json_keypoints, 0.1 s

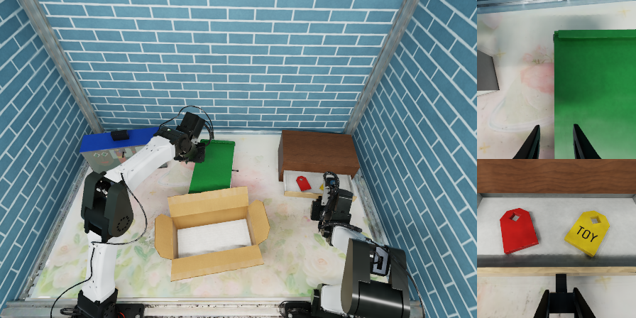R 343 -366 62, 77 -7 -63, -9 -100 0, 20. L 493 92 140, 52 -4 -85, -8 -100 1, 32. Camera -132 -48 875, 64 -2 -77, -1 -100 2
{"right": {"points": [250.4, -356.6, 137.3, 345.0, -345.6, 61.6, 341.3, -385.4, 61.8]}, "left": {"points": [431.0, 97.4, 242.7, 491.3, 66.2, 140.4, 495.3, 118.1, 140.2]}}

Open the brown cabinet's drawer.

{"right": {"points": [235.2, -356.0, 136.7, 328.5, -354.4, 60.7, 326.8, -374.4, 60.8]}, "left": {"points": [430.9, 97.4, 242.8, 491.3, 66.3, 140.6, 495.2, 117.8, 140.3]}}
